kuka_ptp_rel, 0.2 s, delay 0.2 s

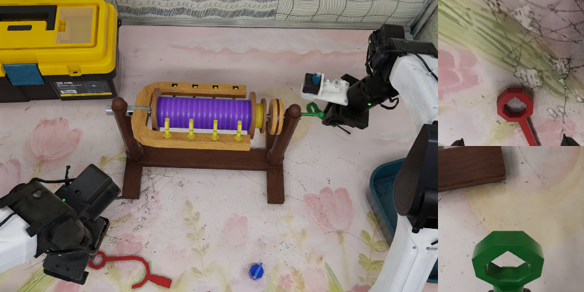R joints -6 124 103 -66 -22 -84, 436 -285 70, 8 37 -93, 98 -21 0, 14. L joints -38 72 45 -63 -2 -110, 148 193 66, -2 1 -100, 95 -30 -2, 61. Camera -3 -11 843, 43 -4 -90, -1 -100 4

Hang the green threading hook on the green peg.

R: PTP_REL {A1 -3.35, A2 -4.16, A3 -6.18, A4 1.52, A5 -7.87, A6 -0.91}
R: GRIP(0.0)
L: GRIP(60.4)
